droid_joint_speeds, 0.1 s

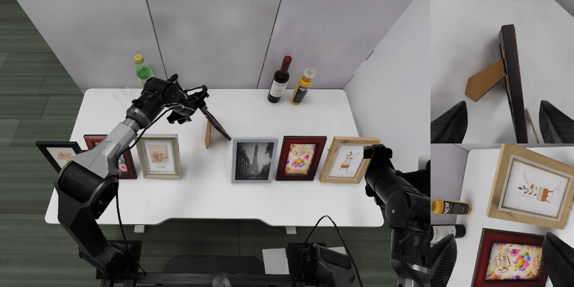R joints -16 48 -50 -4 52 67, 229 -393 292, 69 -25 -68, -73 -23 -65, 71. L joints -28 109 -101 -6 58 -55, 429 73 214, 34 -29 -89, 45 -79 43, 59. Camera 3 -5 848, 44 2 -90, 3 -100 -1

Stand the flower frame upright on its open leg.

[0.00, 0.00, 0.00, 0.00, 0.00, 0.00, 0.26, -0.02, 0.03, -0.03, -0.04, -0.05, -0.27, 0.42]
